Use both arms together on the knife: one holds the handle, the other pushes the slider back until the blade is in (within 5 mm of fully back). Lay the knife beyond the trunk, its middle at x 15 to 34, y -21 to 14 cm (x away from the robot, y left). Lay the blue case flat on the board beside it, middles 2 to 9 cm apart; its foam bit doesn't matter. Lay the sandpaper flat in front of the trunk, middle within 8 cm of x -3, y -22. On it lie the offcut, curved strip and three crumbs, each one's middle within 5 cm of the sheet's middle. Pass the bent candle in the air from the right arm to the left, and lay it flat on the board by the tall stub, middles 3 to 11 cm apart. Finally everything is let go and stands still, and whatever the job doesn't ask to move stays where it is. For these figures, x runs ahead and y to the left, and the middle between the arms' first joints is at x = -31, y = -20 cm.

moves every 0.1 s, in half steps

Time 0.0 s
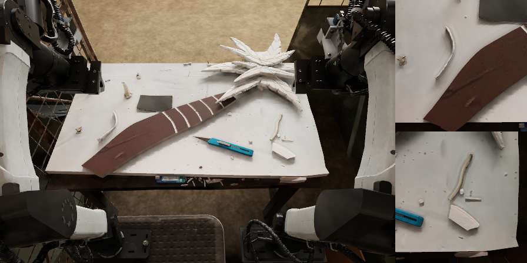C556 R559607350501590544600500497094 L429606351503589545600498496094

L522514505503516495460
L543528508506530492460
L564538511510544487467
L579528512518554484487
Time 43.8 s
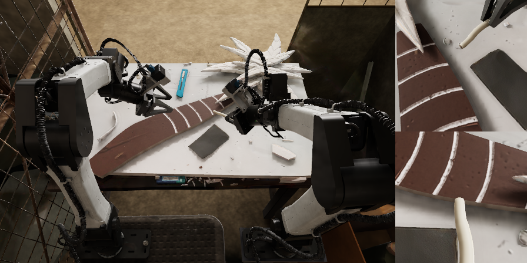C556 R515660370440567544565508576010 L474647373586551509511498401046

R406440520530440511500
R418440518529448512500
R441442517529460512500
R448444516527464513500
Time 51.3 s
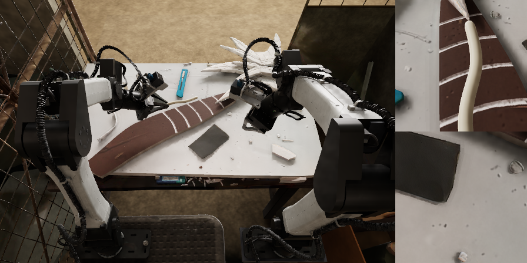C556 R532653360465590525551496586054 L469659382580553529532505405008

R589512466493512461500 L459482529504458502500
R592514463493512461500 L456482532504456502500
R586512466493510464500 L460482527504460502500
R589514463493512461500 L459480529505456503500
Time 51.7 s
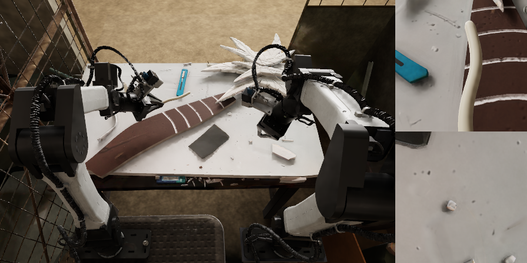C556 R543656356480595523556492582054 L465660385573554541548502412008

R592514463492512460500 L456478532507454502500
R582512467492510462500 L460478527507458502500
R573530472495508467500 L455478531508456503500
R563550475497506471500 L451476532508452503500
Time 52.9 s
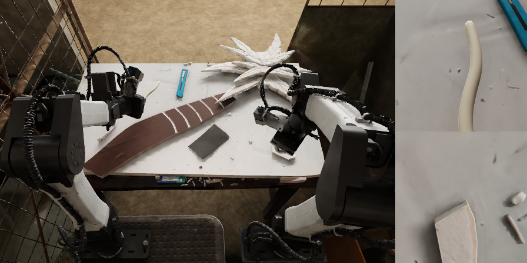C556 R558666348502598518560485579054 L448665393533562571592496461008

R510500505 L449482530508434503500
R505500503 L447494530510440505500
L444510527510448505500
L447540521510462505500
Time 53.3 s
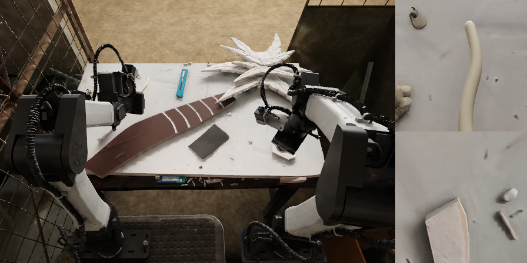C556 R559665349504598519559483579054 L443666396515563576599496483008

L458566515507474505500
L468552512510482505500
L478522514512488505500
L479500513514490507500
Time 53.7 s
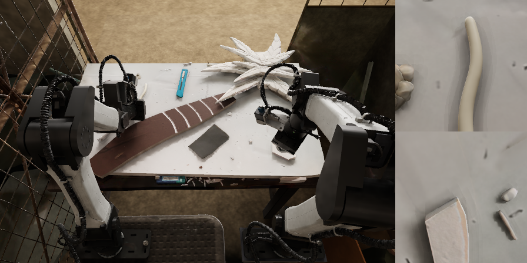C556 R559665349504598519559483579054 L442676397512563576599496488008

L480500507510490505500
L481500503508490506522
L482498500507490505522
L482496500505490506514
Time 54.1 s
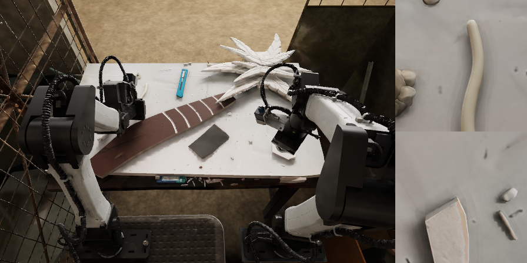C556 R559665349504598519559483579054 L442676398511562578599497488029

L482494500504492505500
L481466487505492506500
L482440476505492506500
L481422466504492505500
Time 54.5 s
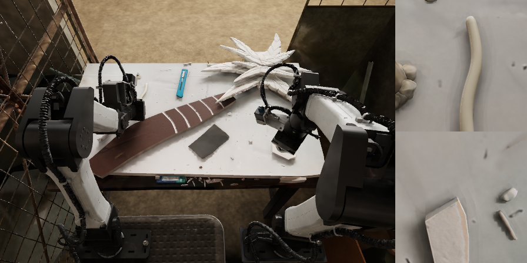C556 R559665349504598519559483579054 L442673396511562577599496488029

L481422474507492505500
L481436474505492506517
L482458470500492506517
L481462469500492506509
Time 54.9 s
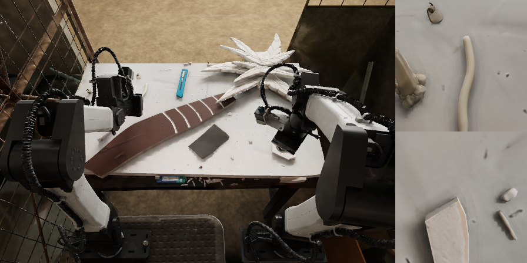C556 R559665349504598519559483579054 L442664393511561578599497488045

L481460472502492506500
L482462476504492505500
L482468479502492506500
L482472482504492505500
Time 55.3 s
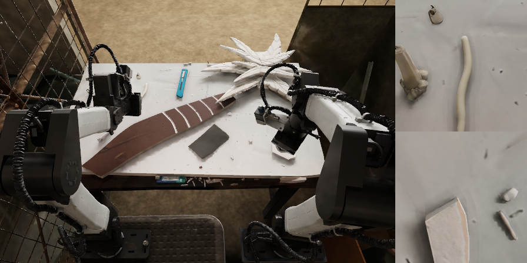C556 R559665349504598518559483579054 L442660390511562578599497488045

L480470483504492505500
L480468483505492506500
L481468484505492506500
L482472489505492506500
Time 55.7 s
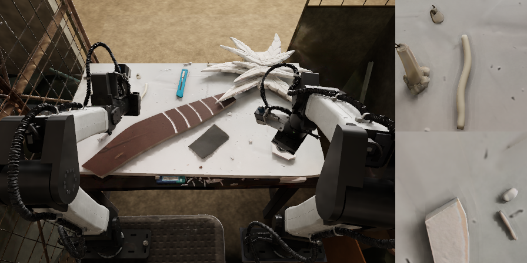C556 R559665349504598518559483579054 L442658389511562578599496488045

L482478492505492506500
L482482494507492505500
L483480496508492506500
L482478497508492506500
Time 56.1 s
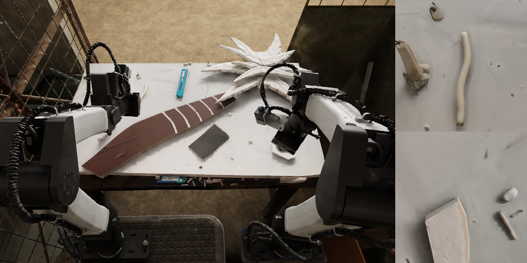C556 R559665349504598518559483579054 L442658388511563577599497489045

L482478497508492506500
L486480499507494505500
L487486500505494503500
L493496501
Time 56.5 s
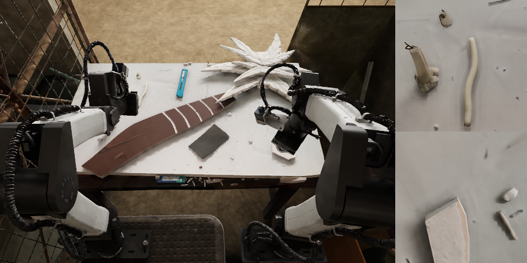C556 R559665349504598518559483579054 L440656388508561579600499491045

L496498501
L498496504
L501494504
L501494504
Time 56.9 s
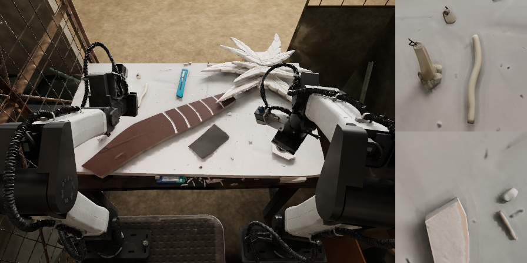C556 R559665349504598518559483579054 L439657387507561579600499492045

L501494504
L501494504
L501496502
hold
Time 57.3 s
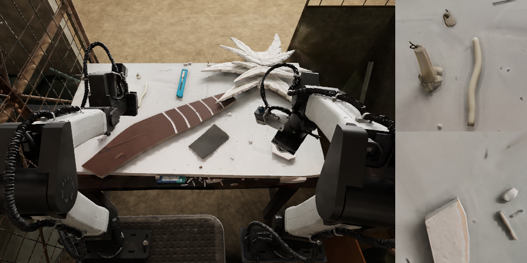C556 R559665349504598518559483579054 L439656388507561579600499492045

hold
R503520495491500502500
R505540488483500504500
R508552485477500504500
R510550487477500504500
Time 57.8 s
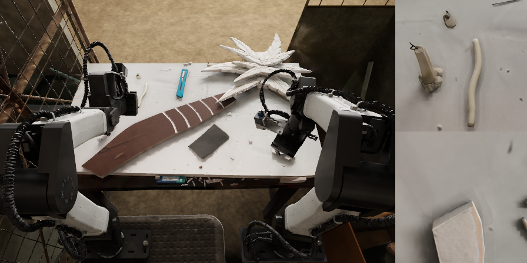C556 R559672347503600508560492579054 L439656388507560580600499492045

R508536493484500503500
R506526500490498503500
R505514506494490502500
R503510510496480501500
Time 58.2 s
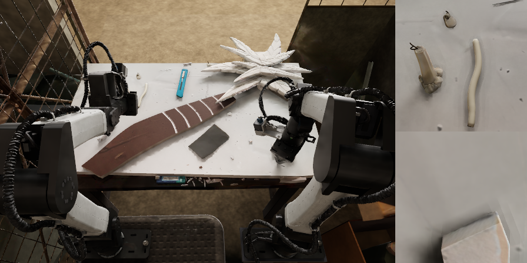C556 R560677345501600500559500581054 L439656388507560580600499492045

R503508513497482503500
R502512509496486501500
R501512504496492501495
R500512500497494503495
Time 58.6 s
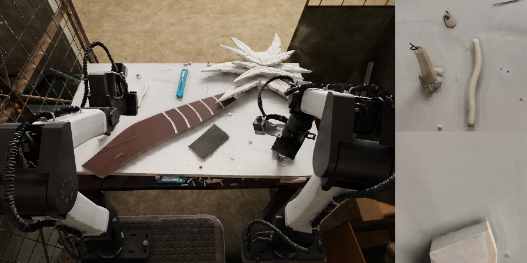C556 R560677347501600499555500583051 L439656388507560580600499492045

R499512498497496503490
R497512497497496503490
R496512493495496504490
R495510491494496505490
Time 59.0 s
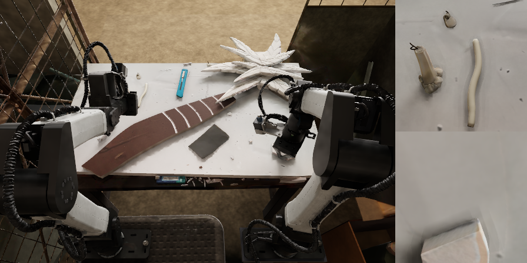C556 R561678347502600500555499584037 L439656388507560580600499492045

R495510491495496504490
R495510491495498504490
R495510491495498504490
R494510490495498504495
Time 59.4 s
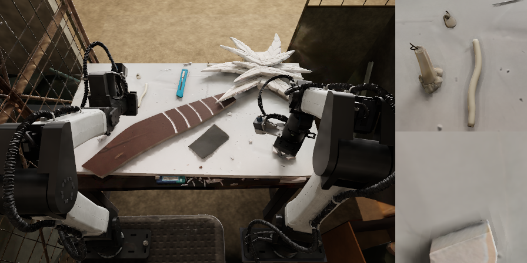C556 R561678348502600500554499584032 L439656388507560580600499492045

R494510490495498504495
R494490490503504503495 L511500472494504500540
R494470490513512502505 L523500444487506498540
R492456491520518502500 L532504423482508497530
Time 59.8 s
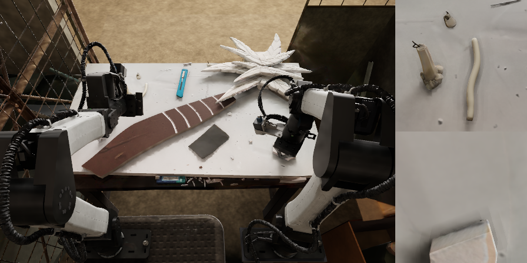C556 R561677347502600501554498584032 L439654386506560580600499492084

R486448496524526500500 L537516411475510498509
R482448507524532500500 L543530403469512498505
R477456507520534502500 L542540401463512497500
R468470509512538505500 L541538397463512497500
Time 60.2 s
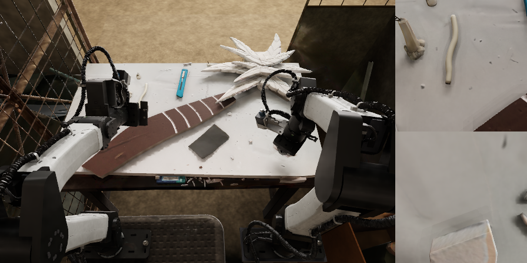C556 R559671347504599511565489575032 L445651373511564576599498487093

R461476510509540508500 L542538395463512497500
R461480510505542509500 L541538394462512498500
R458480512505544509500 L540538392462510498500
R456480516505546509500 L535538391460510500500
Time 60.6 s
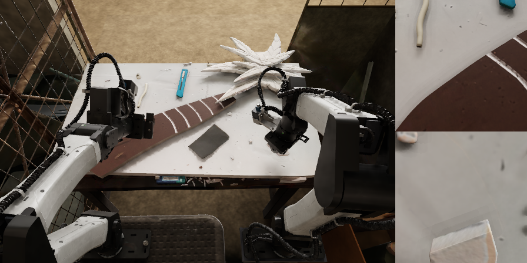C556 R554671348503599512575490565032 L451651362516570570598495482093

R456480519503546510500 L533540390460508500500
R456480522503546510500 L530540387460508500500
R456482519502548511500 L529540386459508501500
R455482518502546511500 L524538390460506503500
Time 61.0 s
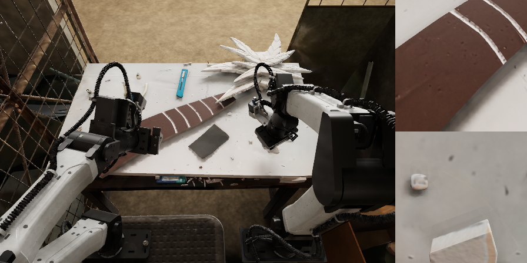C556 R548670351502599512586492550032 L458651348523576561597490476093

R453482516502546511500 L525544391461506504500
R452482518502546511500 L527550393461506504500
R455484518501546510500 L525552397463504506500
R455484518501546510500 L522568412470500508500
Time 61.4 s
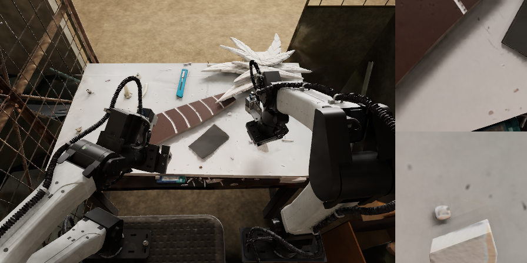C556 R542670353501599512594495533032 L465653335528582550595485471093

R455482518500548513500 L521580426475496508500
R456482516502546511500 L519586439482492510500
R447482519500550513500 L513584463490490506500
R442482521500556513500 L511580485498488504500
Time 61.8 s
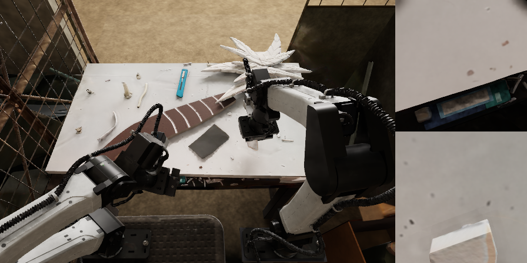C556 R534670356499599512599499511032 L470667323527587541594485470093

R434482525502560514500 L503556500500488503500
R434482525502564514500 L501528507503492503500
R436482526500566516500 L502506509503494503500
R437482528500566516500 L498506504
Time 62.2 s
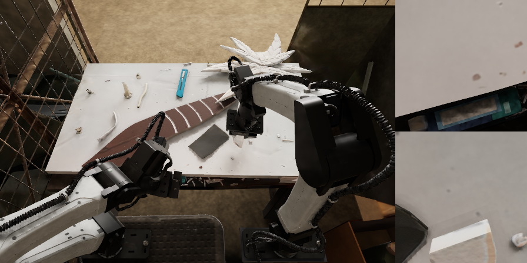C556 R525670359497599512599505485031 L471671324526586543595484474093

R436482526502566514500 L495510497498498507500
R434480525502566514500 L493512495498500507500
R433480526502566514500 L493510495497500505500
R435482529502566514500 L495508497
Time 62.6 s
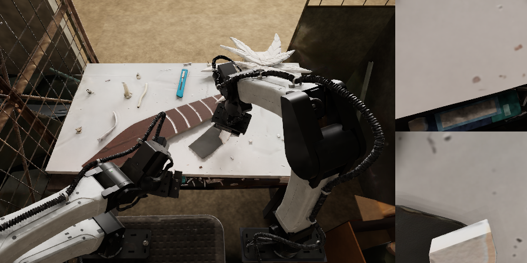C556 R515669362495599513590510458031 L471671324526586544595485474093

R438486526502566514500 L495508497
R440490525502566514500 L495504497
R450506524498554510500 L497502497
R458520525495544504500 L497502497
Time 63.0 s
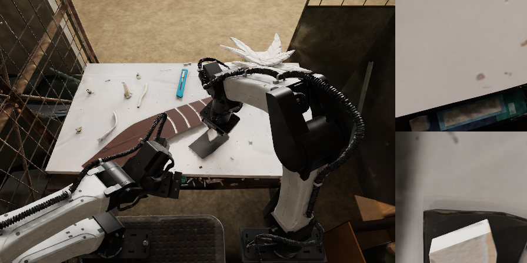C556 R508671364494599512578512438032 L470672324524587542596486475093

R473520521496530501500
R482512516497520500500 L497502497
R486498515503512500500
R487490516504508502500
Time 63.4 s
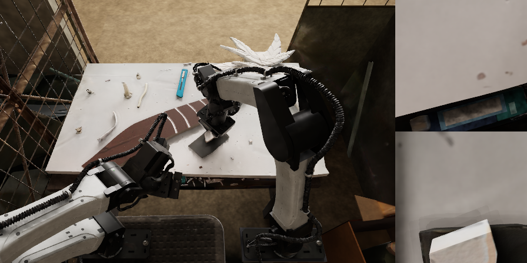C556 R506676365496600507570508429032 L470673324524587542596486475093

R489490512504504502514
R489488512506504500514
R489484509506504500509
R491480508506504500500
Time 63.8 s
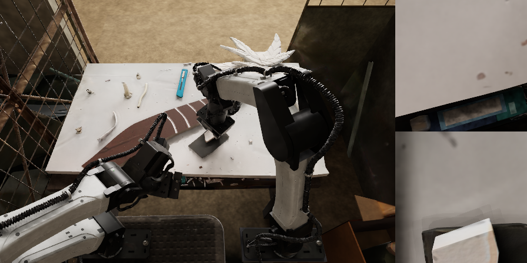C556 R506676366496600508570509429044 L470672324524587542596486475093

R496454498514500504500
R504428489522494507500
R513426473521480506495
R517432464517468501495
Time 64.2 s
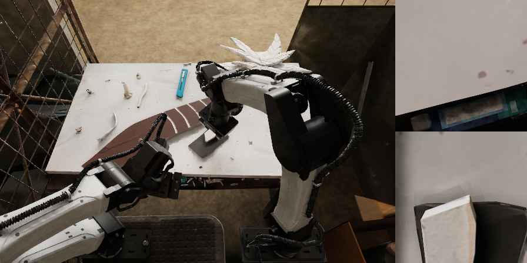C556 R507670363493599512572513432041 L470673324524588542596486475093

R523458459510458497490
R531482444503452492490
R539488435502450490492
R538482436502448490500
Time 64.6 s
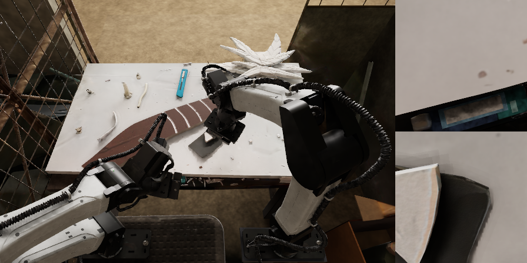C556 R511670354494599511586511450029 L470673324524588542596486475093

R525478458503460495500
R524480461503464495500
R527486458502468493500
R530486456500468494500
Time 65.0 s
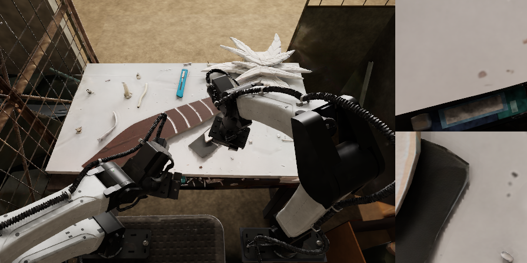C556 R514669348495599510594508466029 L470673324524588542596486475093

R524482469502476496500
R520488475502480496500
R518494474502484496500
R518498474502486496500
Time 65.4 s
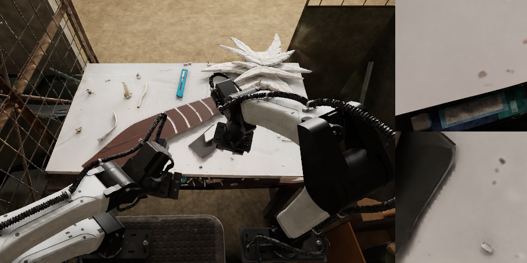C556 R516670345496599509596507474029 L470673324524588542596486475093

R514494480503486497500
R514492485504488499500
R512492487506488498500
R512492490507490499500
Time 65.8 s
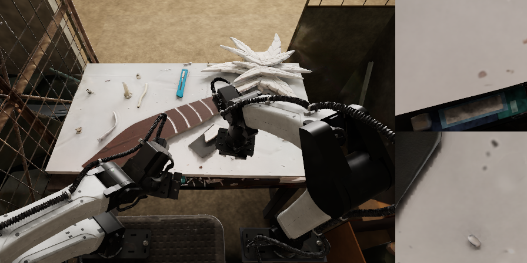C556 R518672341497600506598504481029 L470673324524588542596486475093

R509490495507492499500
R504486502508494501500
R502484506510498502500
R502484506510498502500
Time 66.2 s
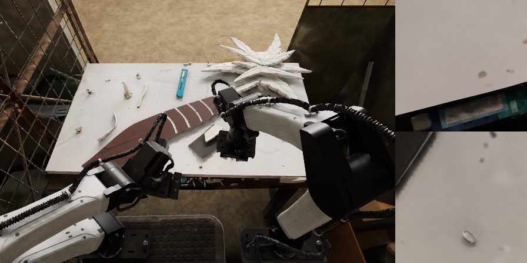C556 R519672340497600506598504483029 L470673324524588542596486475093

R502484506510500502500
R502484509510500502500
R502486509508500501500
R502492506
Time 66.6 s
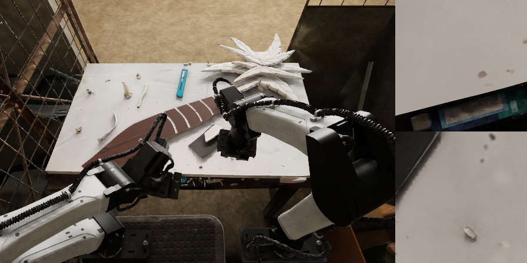C556 R519670341496600508598505484029 L470673324524588542596486475093

R504498502
R504500502
R504500502
hold
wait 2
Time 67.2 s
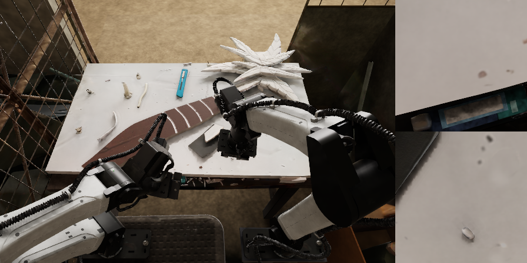C556 R519670341497600509599505484029 L470673324524588542596486475093

hold
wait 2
L504514499489506512500
L509530498480512523500
L510542499474512531500
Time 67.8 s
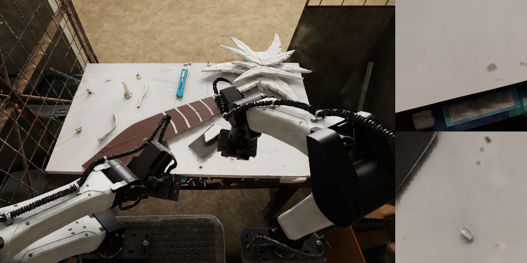C556 R519670341497600509599505484029 L469677322517592534596492475093

L518536506474512528500
R505518509492500497500 L532514512485506516500
R510536518484500493500 L546500516491504508500
R507544518482484492500 L541498515493490501500
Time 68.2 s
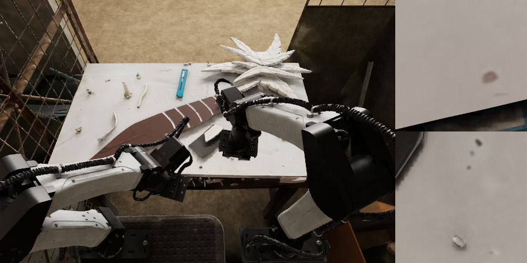C556 R521674341499600505599502483029 L471682322506597523596501472093

R499538517485466492500 L534498518493476495500
R492522515492452497500 L527496522494462490500
R490516516493446498500 L524496522495456488500
R492516515493458498500 L520498517497464490500
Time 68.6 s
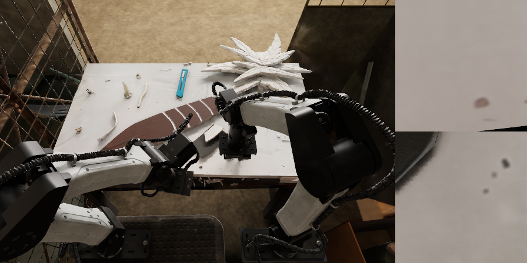C556 R521677342501600500600499503029 L474682324504597522599499486093

R492518512492474497500 L517498514498476491500
R494516508493486498495 L515498511498486494495
R495516504493494498495 L515500508498492494495
R497516503493496498492 L515500508498494494492
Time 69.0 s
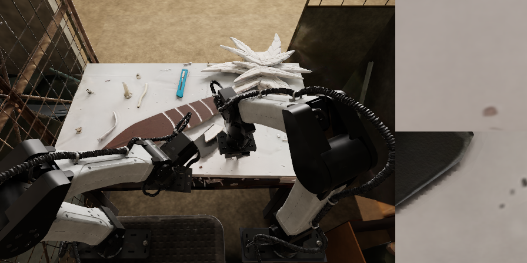C556 R521678343501600500599499511025 L474681325503597523600499493089

R498516501493498498492 L516498507498496494492
R498516501493498498492 L515498505498498494492
R499516498493500498492 L515498505498500494492
R500516497493500498493 L514500504498500494495
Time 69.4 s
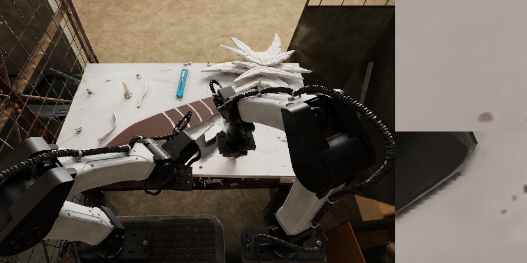C556 R520678344501600500599499512011 L474681326503597522600498495086

R499516496493500498495 L511500501498500494495
R500516494493500498495 L508500501499500496506
R500516494493500498495 L507500499
R500516494493500498495 L504500499
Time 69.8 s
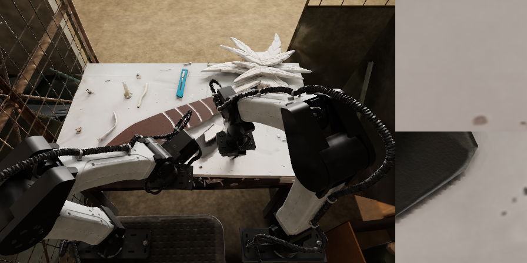C556 R520678344501600500599499512006 L475681326504597522600497495086

R500516494493500498495 L504500499
R500516494493500498495 L504500499
R500490494503510503506 L504488489505500490500
R500464494515520508500 L502476477513500481500
R493448498522530513500 L489454481519502476500
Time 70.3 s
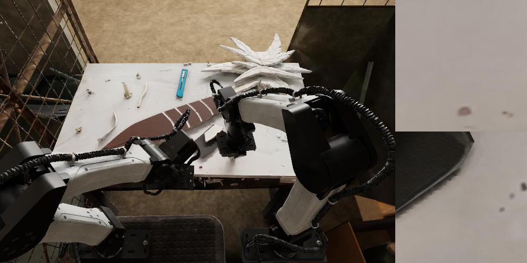C556 R521676343501600502600499509006 L477679325512596524599489495086

R484434503527538516500 L467438489523506478500
R475446511520540514500 L443438507519514492500
R475468508509542511500 L417452511509522508500
R473484505501540510500 L407466506501532523500
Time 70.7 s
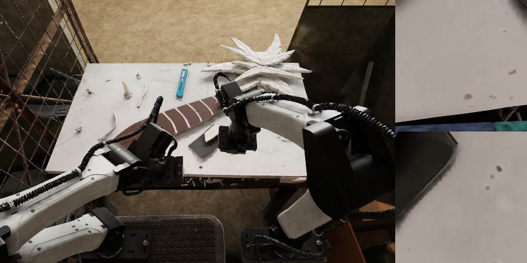C556 R519670344496599511600504492006 L471668328525591534597477492086

R465484511501542510500 L414462508500542524500
R459482519501542510500 L426448518503552521500
R456484522501540510500 L438448519506552519500
R457484521501542510500 L451460529504556520500
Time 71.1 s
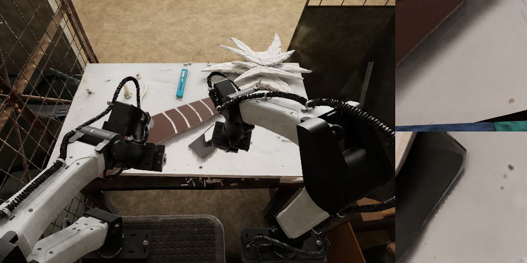C556 R515669346496599511597507475006 L460661335525591533596482478086

R456486519501544510500 L462474538500558521500
R456486519501540510500 L469480540500552518500
R457486521501538510500 L480482551502548517500
R459486519501540510500 L491486557503546516500
